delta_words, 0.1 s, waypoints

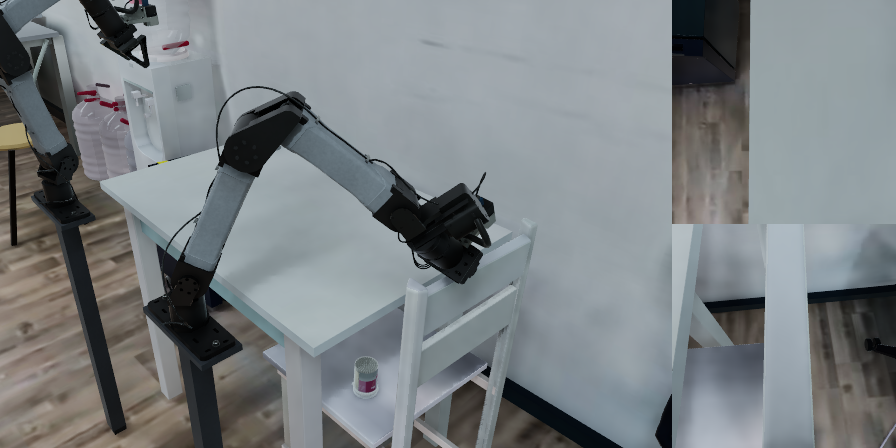R 240 604 913, 55 66 51, 63 7 -77, 22. L -503 374 1514, 34 88 32, 67 1 -74, 92. Camera 696, 0 49 87, 100 0 0

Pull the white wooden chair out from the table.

R right 30 down 20 near 40 tipaway 1 ccw 1 tipright 2 close 22 L right 0
